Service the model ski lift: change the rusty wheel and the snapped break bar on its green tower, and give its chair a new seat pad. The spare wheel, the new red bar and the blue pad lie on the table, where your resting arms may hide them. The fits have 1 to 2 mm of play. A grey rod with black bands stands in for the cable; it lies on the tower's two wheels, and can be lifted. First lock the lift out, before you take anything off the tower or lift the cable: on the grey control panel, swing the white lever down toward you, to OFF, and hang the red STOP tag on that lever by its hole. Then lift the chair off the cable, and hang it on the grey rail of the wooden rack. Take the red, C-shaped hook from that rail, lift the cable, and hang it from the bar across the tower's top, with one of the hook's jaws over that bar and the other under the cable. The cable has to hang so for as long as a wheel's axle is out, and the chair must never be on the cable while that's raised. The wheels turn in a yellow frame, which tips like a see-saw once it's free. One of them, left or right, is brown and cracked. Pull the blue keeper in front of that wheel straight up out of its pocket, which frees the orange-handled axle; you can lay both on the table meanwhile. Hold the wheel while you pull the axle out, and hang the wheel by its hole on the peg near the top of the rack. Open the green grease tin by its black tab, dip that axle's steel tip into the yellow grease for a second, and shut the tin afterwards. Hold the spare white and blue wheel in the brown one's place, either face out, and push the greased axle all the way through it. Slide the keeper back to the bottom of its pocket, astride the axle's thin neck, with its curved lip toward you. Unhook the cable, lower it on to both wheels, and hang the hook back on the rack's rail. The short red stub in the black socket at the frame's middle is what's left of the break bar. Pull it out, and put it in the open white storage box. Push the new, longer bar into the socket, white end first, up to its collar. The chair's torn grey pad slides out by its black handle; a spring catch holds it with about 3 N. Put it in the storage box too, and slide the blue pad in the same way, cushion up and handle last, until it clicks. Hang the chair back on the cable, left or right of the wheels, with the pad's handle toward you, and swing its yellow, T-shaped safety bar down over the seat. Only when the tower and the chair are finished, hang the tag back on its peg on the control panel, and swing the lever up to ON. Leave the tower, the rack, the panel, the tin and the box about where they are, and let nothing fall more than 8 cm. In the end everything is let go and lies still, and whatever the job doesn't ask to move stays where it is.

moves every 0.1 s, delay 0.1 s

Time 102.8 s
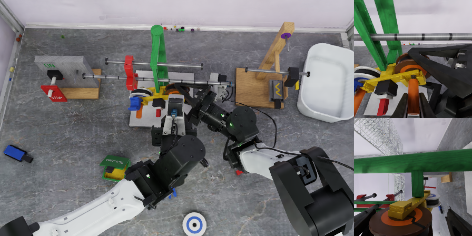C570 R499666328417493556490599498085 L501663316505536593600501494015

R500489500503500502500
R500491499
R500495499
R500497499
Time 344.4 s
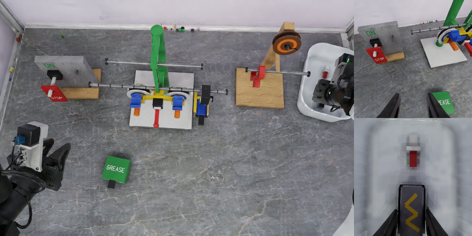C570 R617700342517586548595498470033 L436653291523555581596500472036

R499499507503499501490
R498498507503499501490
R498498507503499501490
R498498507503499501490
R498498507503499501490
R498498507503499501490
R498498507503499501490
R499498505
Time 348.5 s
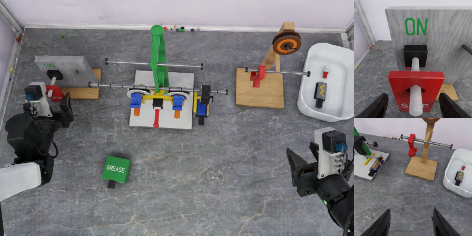C570 R570652287480553583597500524050 L414684335499532595600501501070

R501502499 L502488503504501502500
L502488503504501502500
R501498498 L502488503504501502500
R501498498 L502488503504501502500
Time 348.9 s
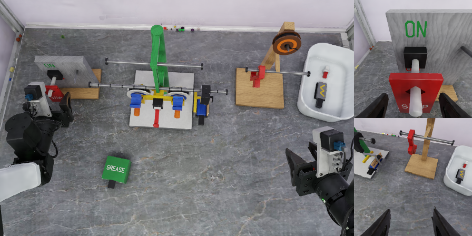C570 R570653288480554582597500523050 L414684335499531595600501501070

R500498498 L502488503504501501500
R500498498 L502489503503501501500
R500498498 L502492502
R500497498 L502495502
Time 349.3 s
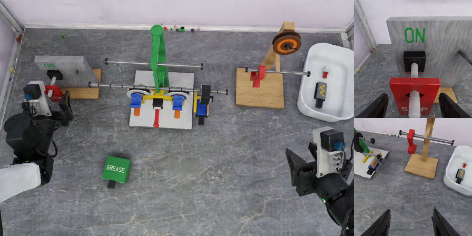C570 R570654288480554582597500523050 L414682336499529596600502501070

R500497498 L502497502
R500497498 L501497502
R500497498 L501497501
R500497498 L501498501
R500497499 L501498501
R500498499 L501498501
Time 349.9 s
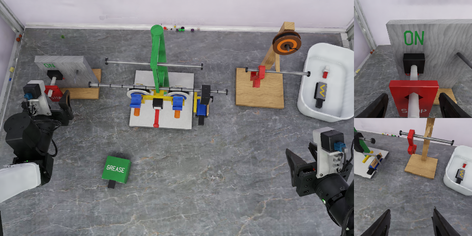C570 R570653287480554582597500523050 L414681336499529596600502501070

L501498501
L501498501
L501498501
L501498501
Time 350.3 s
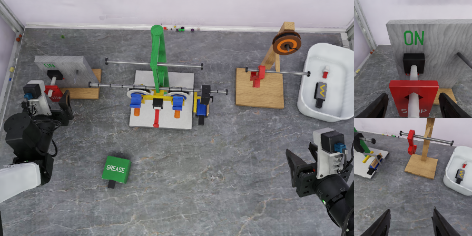C570 R570653287480554582597500523050 L414681336499529596600502501070

L501498501
hold
hold
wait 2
L500501500500500500467
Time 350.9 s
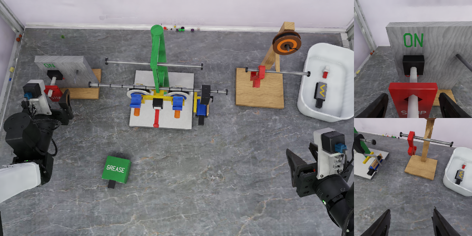C570 R570653287480553583597500523050 L414681336499528596600502500070

L500501500500500500467
L500501500500500500482
L500501500500500500494
L500501500500500500494
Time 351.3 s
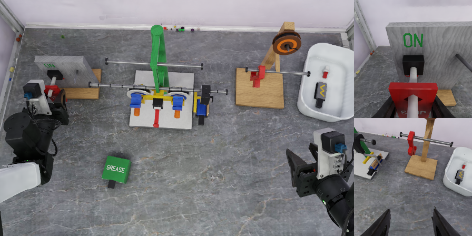C570 R570653287480553583597500523050 L414681336499528596600502500044

L500501500500500500494
L497505489498499500504
L494510477496498499500
L495510470495498499500
L497512468494499498500
L494516466492497498500
L491520463490494498500
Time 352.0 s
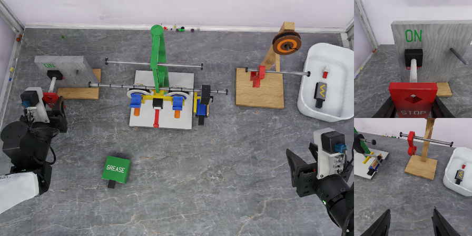C570 R570653287480553583597500523050 L414680329499529596600502501044

L507517458488494497500
L523511456488494497500
L538501489490497498500
L545497524491500499500
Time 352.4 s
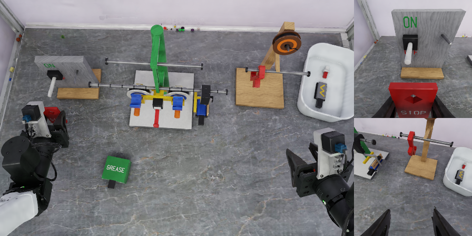C570 R570653287480553583597500523050 L422678318500534594600501500044

L529506541491499500500
L514512541492497500500
L499512526494495500500
L494506518497495499500
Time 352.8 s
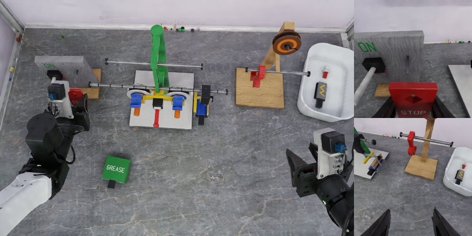C570 R570653287480553583597500523050 L433676332503536593600502496044

L493502509499496499500
L494503505499496499500
L494508501498496499500
L494508501498496499500
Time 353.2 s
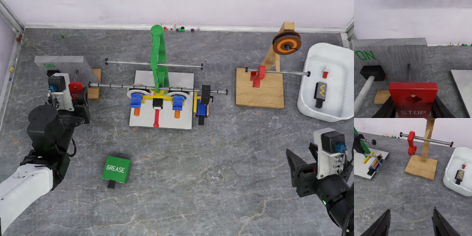C570 R570653287480553583597500523050 L433673335503535594600501497044

L494508501498496499500
L494508501498497499500
L494509501498497499500
L494508501498497499500
L495508501498497499500
L495508501498497499500
L495508501498497499500
L494508501498497499500
L494508501498497499500
L495507501498497500500
L496506501
L496505501
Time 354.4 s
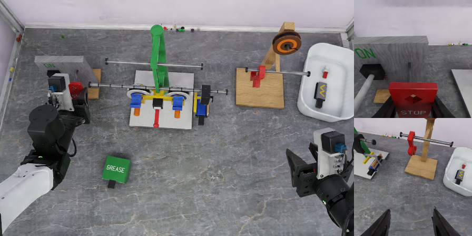C570 R570653287480553583597500523050 L433674335502535593600501497044

L495505501
L495506501
L495506500
L495506500
L496506500
L496505500
L496506500
L496506500
L496506500
L496506500
L496505500
L496505500
L497503500
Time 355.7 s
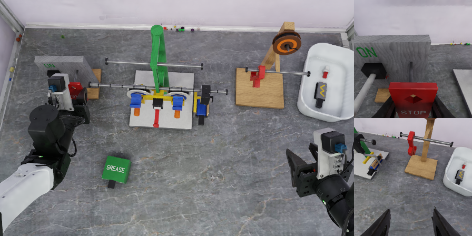C570 R570653287480553583597500523050 L432675335501536593600501498044

L498503500
L498503500
L498503503
L498504505
L498504507
L497503507
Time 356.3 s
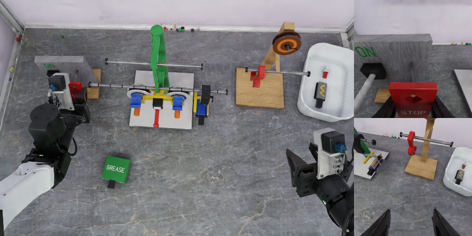C570 R570653287480553583597500523050 L432676336501537593600502499044

L498502505
L498500503
hold
hold
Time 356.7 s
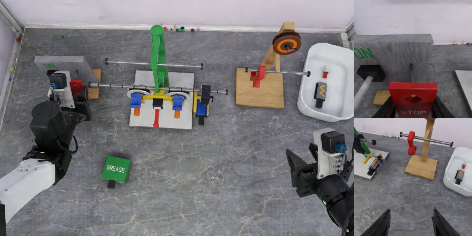C570 R570653287480553583597500523050 L432676337501537593600501499044

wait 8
L498501501
L498501503
L498501504
L500500504
L501500503
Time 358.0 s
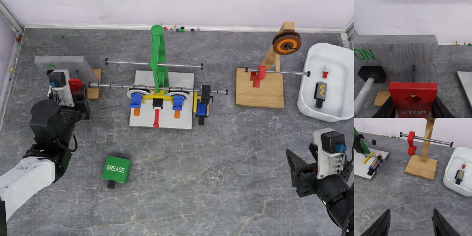C570 R570653287480553583597500523050 L431676338500537593600501500044

L501500502
L501501504
L501502507
L501502508
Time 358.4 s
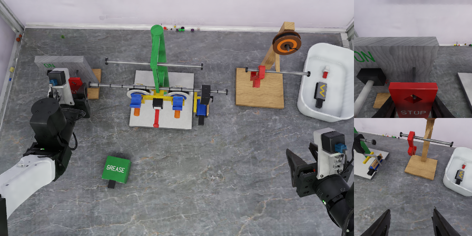C570 R570653287480553583597500523050 L431676340500537593600501500044

L501503508
L500502506
L501502507
L500501508
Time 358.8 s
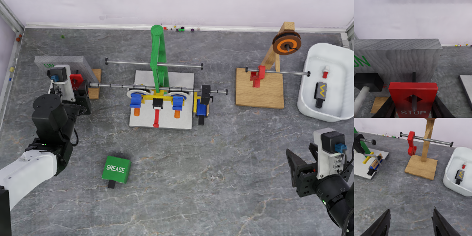C570 R570653287480553583597500523050 L431677342500537593600501500044

L501501507
L501501504
L501502501
hold
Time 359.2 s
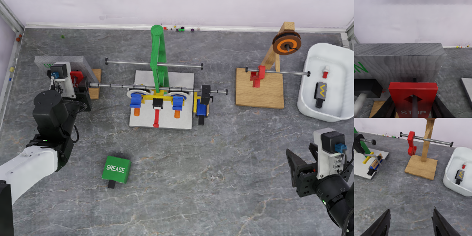C570 R570653287480553583597500523050 L431677344499536593600501500044

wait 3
L502511496498501500500
L503521491497502499500
L503520492497502499523
L503515492498502499523
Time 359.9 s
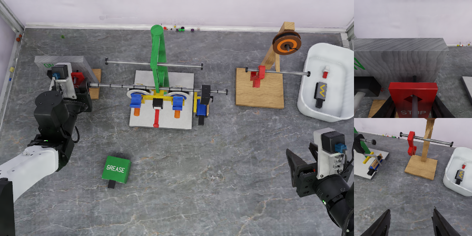C570 R570653287480553583597500523050 L431680344500537593600501499051

L501512492497501500515
L501508493
L501508493
L501508493
L503497484501501500500
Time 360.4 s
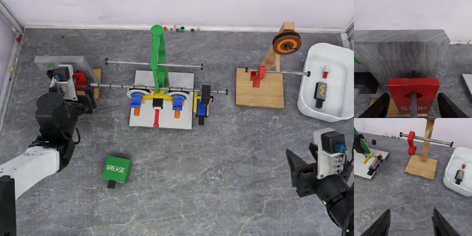C570 R570653287480553583597500523050 L431681343501538592600501499066

L505486476504500500500
L508479467507502500500
L512470465511504499500
L505467459515506500500
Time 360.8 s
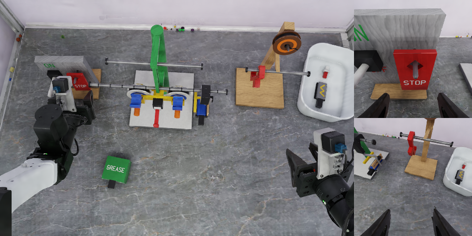C570 R570653287480553583597500523050 L431681333501538593600501499066

L499468453517509501500
L476476459517504502490
L453482468517499502490
L457483499515498503494
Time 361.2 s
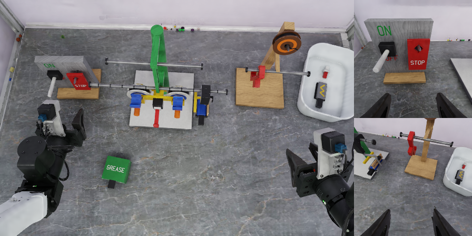C570 R570653287480553583597500523050 L422678319501527596600500499057

L472481523513500503500
L496482537510504503500
L506482539508505503500
L509491531504504502500
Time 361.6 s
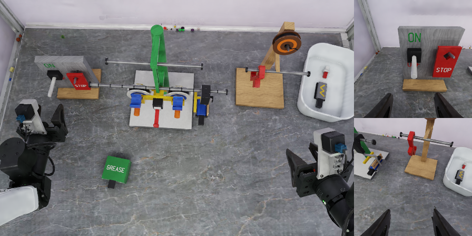C570 R570653287480553583597500523050 L414676327499519598600500501057

L510501525500503501500
L509503516
L506501509
L500496504501500501500
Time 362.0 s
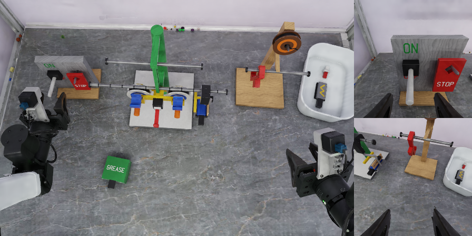C570 R570653287480553583597500523050 L415676332501519598600500499057

L495492504503499500500
L496492504503499500500
L497492504503499500500
L498493504
L499494504
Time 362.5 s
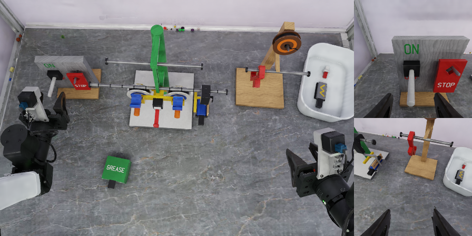C570 R570653287480553583597500523050 L415675332501518598600501499057

L499494504
L499494504
L499494504
L499494503
L499494503
L499495503
L499496503
L499496503
L499496502
L499497502
L499497502
L499497502
L499497502
L499497502
L499497502
L499498501
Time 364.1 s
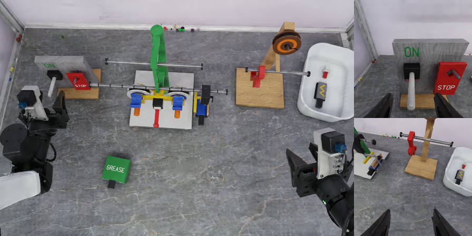C570 R570653287480553583597500523050 L415674333501517599600501499057

L499498501
L499498501
L499498501
L499498501
L499498501
L500498501501500500460
L500499501501500500460
L500500501500500500470
L500500500500500500491
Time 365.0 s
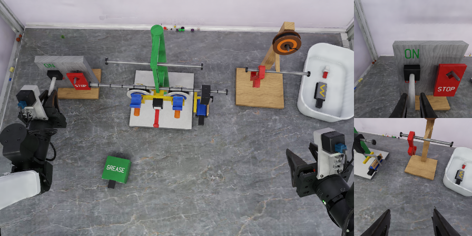C570 R570653287480553583597500523050 L415674333500516599600501500012

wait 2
L502500500
L502500500
L503506497490501501500
L505511493480502501500
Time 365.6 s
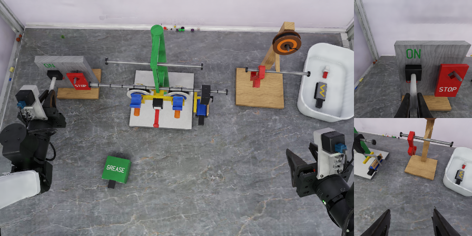C570 R570653287480553583597500523050 L414674333500516599600501500009

L505509492475502501500
L505508490473502501500
L507508489473503501500
L509507488472503501500
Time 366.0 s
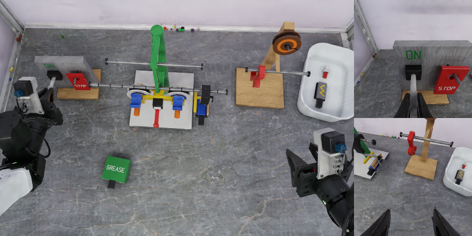C570 R570653287480553583597500523050 L414672333500534594600501500009

L511505488472503501500
L511504487471503501500
L511511486468503500500
L510519485465503500500
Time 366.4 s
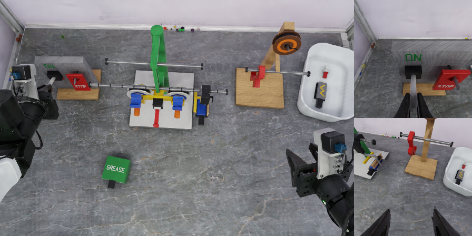C570 R570653287480553583597500523050 L414669334500554584600501499009

L510517485464503500500
L510515485464504499500
L511513485464504499500
L511512483464504499500
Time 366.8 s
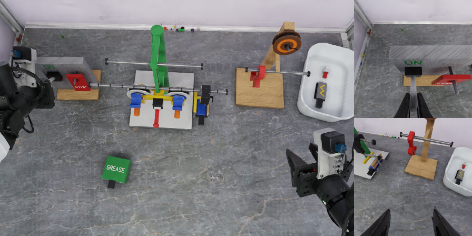C570 R570653287480553583597500523050 L414667336500574567600501499009

L510507491468504500500
L510502497472504500500
L510500502480504500500
L509497507488504500500
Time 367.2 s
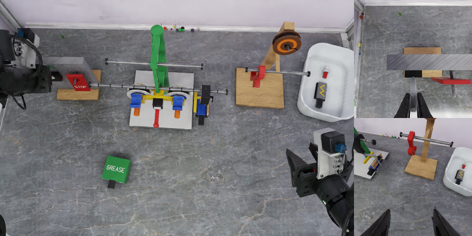C570 R570653287480553583597500523050 L414665339500589546600501499009

L509499504494503500500
L510499503497503500500
L510500501499503500500
L510500501499503500500
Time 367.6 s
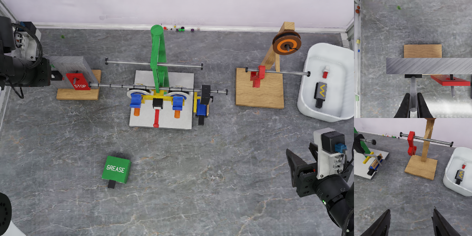C570 R570653287480553583597500523050 L414665340500591542600501498009

L509495496502503501521
L508490492505503501521
L508491491504503501513
L507489490503503501500
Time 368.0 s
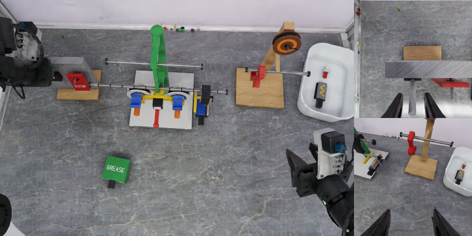C570 R570653287480553583597500523050 L415666339500590544600501498029

L505478486501503500500
L503472477498502499500
L504467470497502499500
L505461467499502498500
